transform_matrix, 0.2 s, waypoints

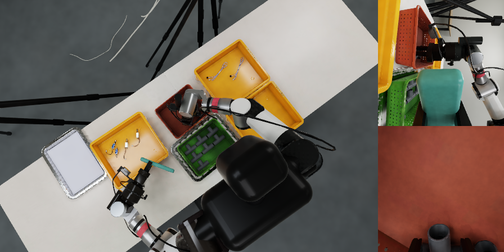R 405 -18 32, -7 11 -99, 60 -79 -13, 37. L 300 279 198, 56 -81 -18, 10 -14 98, 28. Camera 244 81 1271, 9 -6 -99, -58 -81 0
right matrix: 0.794 0.604 -0.066 0.405 0.607 -0.787 0.107 -0.018 0.013 -0.126 -0.992 0.032; gripper: 0.037
left matrix: 0.824 0.100 0.557 0.300 0.566 -0.144 -0.812 0.279 -0.001 0.985 -0.175 0.198; gripper: 0.028

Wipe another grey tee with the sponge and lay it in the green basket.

right matrix: 0.798 0.599 -0.072 0.402 0.603 -0.791 0.108 -0.015 0.008 -0.129 -0.992 0.020; gripper: 0.000
left matrix: 0.825 0.099 0.557 0.300 0.565 -0.143 -0.812 0.278 -0.001 0.985 -0.174 0.197; gripper: 0.000
